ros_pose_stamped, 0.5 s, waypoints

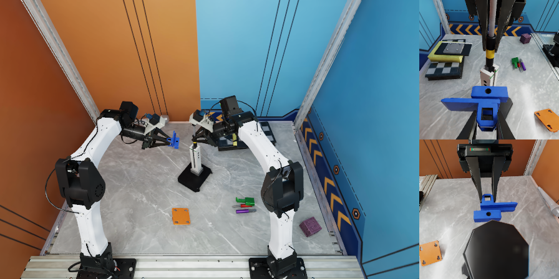R 407 -9 272, 7 87 -50, 100 -8 1, 16. L 410 104 252, -1 -91 -42, -100 1 2, 21. Camera -126 -66 896, 64 0 -77, 0 -100 0
right_pose: {position: {x: 0.4070, y: -0.0094, z: 0.2721}, orientation: {x: -0.632, y: -0.591, z: -0.372, w: 0.337}}
right_gripper: {position: 0.0155}
left_pose: {position: {x: 0.4095, y: 0.1040, z: 0.2522}, orientation: {x: 0.598, y: -0.595, z: 0.374, w: 0.386}}
left_gripper: {position: 0.0215}

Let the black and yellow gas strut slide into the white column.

right_pose: {position: {x: 0.4078, y: -0.0092, z: 0.2568}, orientation: {x: -0.630, y: -0.592, z: -0.375, w: 0.335}}
right_gripper: {position: 0.0008}
left_pose: {position: {x: 0.4094, y: 0.1039, z: 0.2524}, orientation: {x: 0.597, y: -0.594, z: 0.375, w: 0.387}}
left_gripper: {position: 0.0081}
